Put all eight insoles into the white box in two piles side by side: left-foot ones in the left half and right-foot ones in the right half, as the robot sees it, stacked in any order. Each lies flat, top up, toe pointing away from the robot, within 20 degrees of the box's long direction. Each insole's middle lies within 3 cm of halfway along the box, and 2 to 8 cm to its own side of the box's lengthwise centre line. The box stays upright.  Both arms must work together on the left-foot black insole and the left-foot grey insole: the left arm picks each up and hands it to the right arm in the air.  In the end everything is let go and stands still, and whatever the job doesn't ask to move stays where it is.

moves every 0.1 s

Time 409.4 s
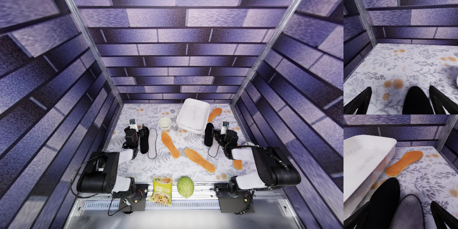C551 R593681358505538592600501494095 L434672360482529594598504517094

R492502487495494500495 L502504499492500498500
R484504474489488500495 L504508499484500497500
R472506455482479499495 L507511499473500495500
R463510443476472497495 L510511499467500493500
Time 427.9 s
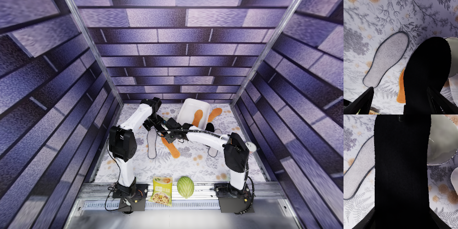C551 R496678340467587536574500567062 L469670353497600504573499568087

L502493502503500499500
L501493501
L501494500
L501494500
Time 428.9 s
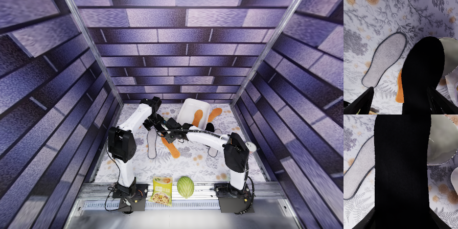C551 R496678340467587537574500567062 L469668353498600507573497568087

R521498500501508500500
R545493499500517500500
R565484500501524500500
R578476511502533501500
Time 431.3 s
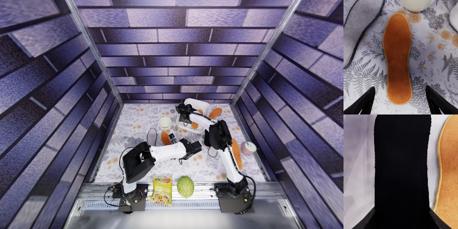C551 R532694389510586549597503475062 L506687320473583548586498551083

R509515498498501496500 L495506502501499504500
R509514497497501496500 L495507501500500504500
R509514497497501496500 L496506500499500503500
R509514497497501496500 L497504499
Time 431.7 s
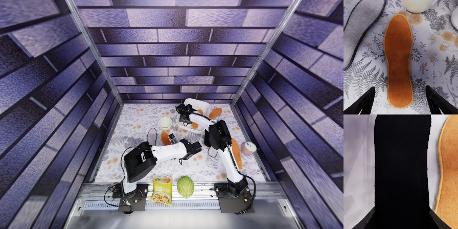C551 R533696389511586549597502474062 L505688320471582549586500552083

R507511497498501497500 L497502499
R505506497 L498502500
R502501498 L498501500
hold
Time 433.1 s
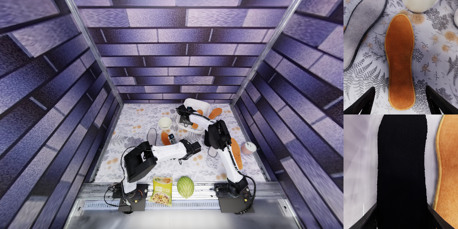C551 R535698388514587547596499473072 L504689320470582548586501552083

R503482498500500501510 L501526502
R507464496 L503528502
R508438494 L505523503
R507411495 L506517503502500497500
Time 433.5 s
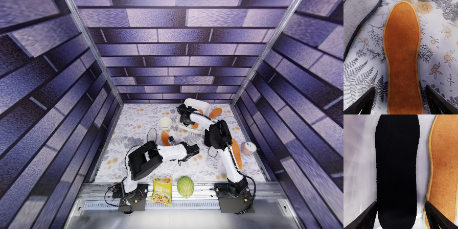C551 R537693387515588545596497473077 L503698320468582547585503552083

R519407482502498502507 L506511502502500497500
R534419463500497502507 L505509502
R553453442495497500500 L504508502
R558478438493496501500 L503508501
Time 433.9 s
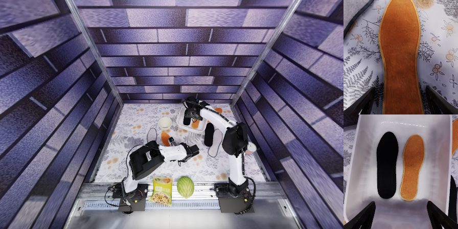C551 R549670377515587547596498473083 L504700321470582548586501552083

R557495438494495502500 L503507501
R552498443496494503500 L502509500
R548495446498493504500 L501509499
R546491449500493505500 L502509499
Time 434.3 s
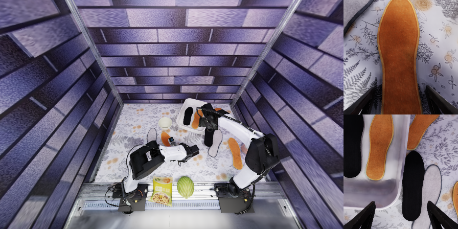C551 R570670356515591539596495474083 L504700321470581550586500552083

R547492448500492505500 L502509498499500499495
R548495446499492505500 L502510498498500499495
R548497445498491504500 L502510497498499499495
R547499444497490504500 L503510497498499499495
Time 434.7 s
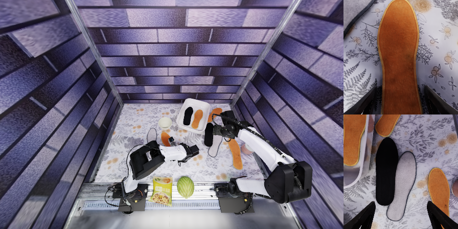C551 R590668339513591539596498474083 L504700322469580551586500551077

R546501442496489503500 L503509496498499499495
R545503439495489503500 L503509496497499498495
R542510439494487503500 L503509496497499498495
R540518439494486504500 L503509495496499498495
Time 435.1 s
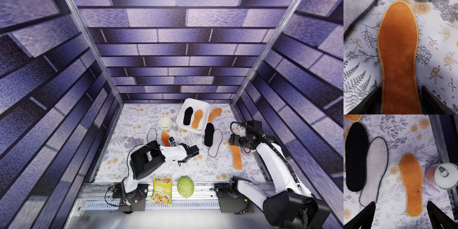C551 R609668323513592537596497472083 L503700322469579552586500551071

R527537451494485504500 L503509495496499498495
R514551465496484505500 L503509495496499498495
R498549485499484504500 L503509495496499498495
R495538501504487503500 L503509495496499498495
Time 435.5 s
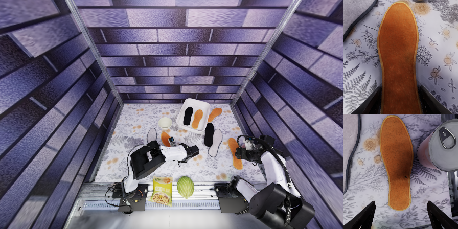C551 R619683305508596527597499477083 L503700322468579552586500551064

R496518511506490501500 L503509495496499498495
R496507512507493501500 L503509494496499498495
R496500511506495501500 L504509494496499498495
R494500507505496502500 L504509494495499497495
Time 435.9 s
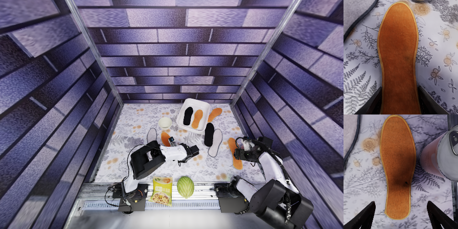C551 R619687307508595531598497483083 L503700323468579553586501551057

R493501504503497503500 L504509494495499497495
R492501503503497503500 L504509494495499497495
R493501502502497503500 L504509494495499497495
R495500501502498502500 L504509494495500497507
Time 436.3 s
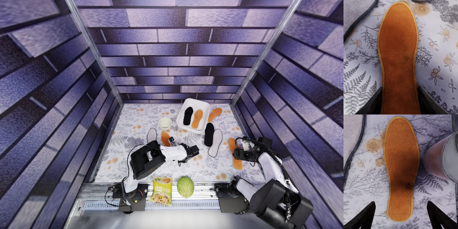C551 R618688308505594532599500485083 L503700323468579553586501551056

R497499501 L504509494495499497500
L504509494495499497500
L504509494495499497500
L504509494495499497500
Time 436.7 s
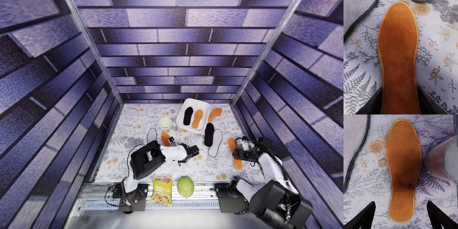C551 R617687308504594534599501486083 L503700323468579553586501551056

L504509494495500497500
R502510500 L507493488495500497500
R504520500499502500500 L510477482495499497500
R504527500 L514453475495499497500
R505527502 L516429470496499498500
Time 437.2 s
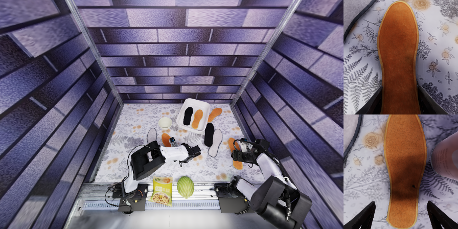C551 R617694307503595532599502485083 L507697319469582549586502552056

R506520504 L511409480499500499500
R507514506502501498500 L501398490501500499500
R506510505502501498500 L498413518503506502500
R505508504 L499431541505513504500
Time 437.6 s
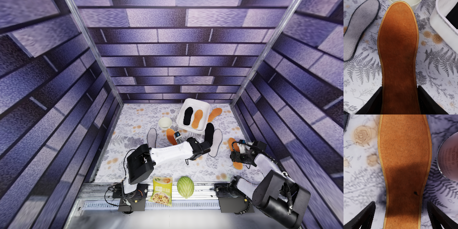C551 R617699308504594533599501485083 L515674319476583550587496549056

R504507502 L505455562507519506500
R503506502 L512469574510524507500
R503506501 L523478579512528505500
R502507500 L531481582513530503500
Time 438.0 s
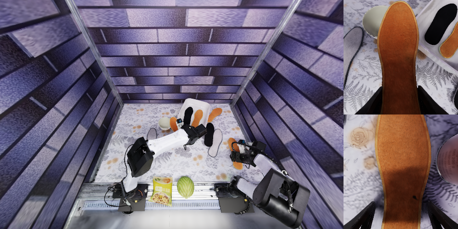C551 R618700309505594534599501485083 L516670340482581556595500531056

R501507499499501500495 L536477584514530500500
R500508497498501500495 L540473586515530497500
R500508495497501500495 L542471585515531496500
R500508494496501501495 L543471583514531495500
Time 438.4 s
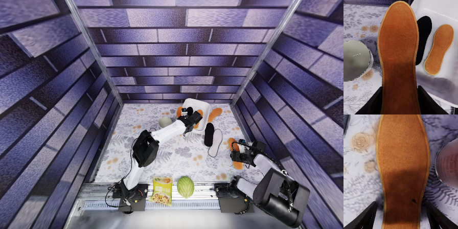C551 R619700310505593537599501485078 L524671366497576564600499506056

R500508493496501501495 L543474582513531495500
R499508493495501501495 L543478580512531494500
R499508492495501501495 L535502560506525498500
R498508492495501501495 L528525540499520502500
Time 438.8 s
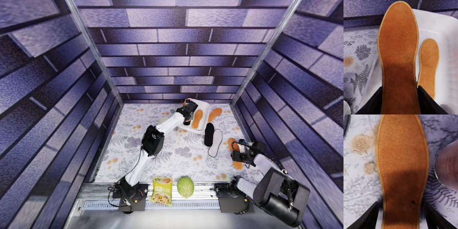C551 R619700311505593537599501485071 L533676390514573566598496483056

R498508491495501501495 L520538517494514505500
R498508491495501501495 L513542504491509506500
R497508491495501501495 L507528496494505505500
R497508491495501501495 L506511497498503502500
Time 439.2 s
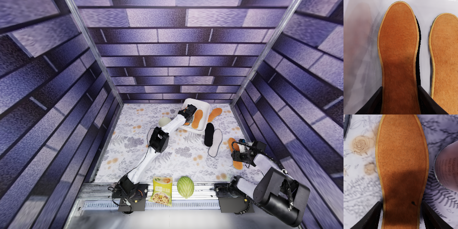C551 R619700311505592538599501485064 L535696392513582556597501475056

R497508490495501501495 L505496499502502499500
R497508490494501501495 L507493502504502497500
R497508490494501501495 L507492501503502498500
R498507490494502501495 L506488500503502498500
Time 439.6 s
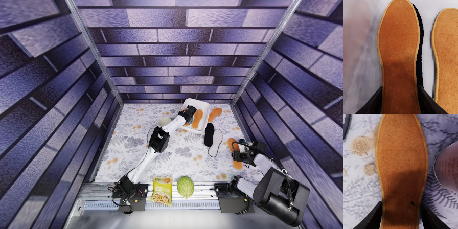C551 R619700311505592538599501485060 L535698393514581557597501475056

R499507490495502501495 L505488500502502499500
R499507491495502501495 L505488499
R499507491495501501507 L505488499
R498507491495501501500 L505489499
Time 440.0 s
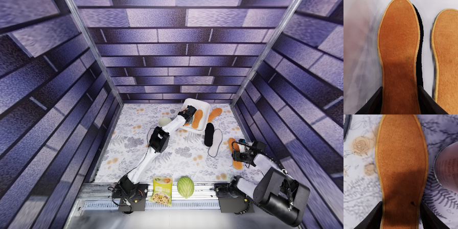C551 R619700311505592538599501485059 L535698393514581557597501475056

R498506491495501500500 L504489499
R498506491495501500500 L504489499
R498506491495501501500 L504489499
R499507490495502501500 L504489499
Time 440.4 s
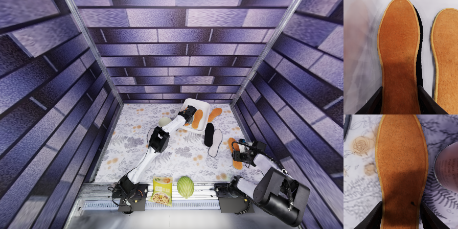C551 R619700311505592538599501485059 L535698393514581557597501474056

R499507491495502501500 L503490499
R498507491495501501500 L503490499
R498507491495501501500 L502491500
R498506491495501501500 L502491501
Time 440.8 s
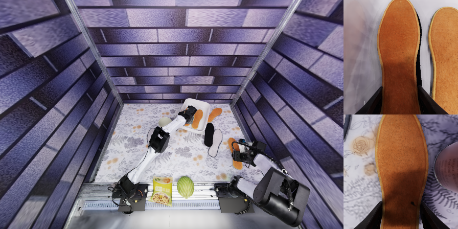C551 R619700311505592538599501485059 L536698392515581557596501473056

R498506491495501501500 L501491502
R498506491495501501500 L500491503
R498506491495501501500 L500492503
R498506491495501501500 L500492504502499498500
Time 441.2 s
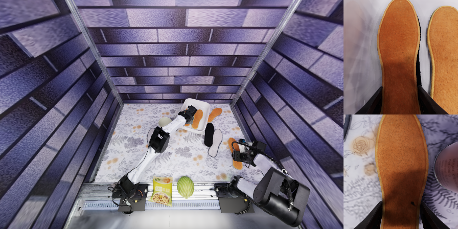C551 R619700311505592538599501485059 L536697392515581556596501473056

R498507491495501501500 L500493504
R498507491495501501500 L500496504
R498506491495501501500 L500499503
R498506491495501501500 L500501503
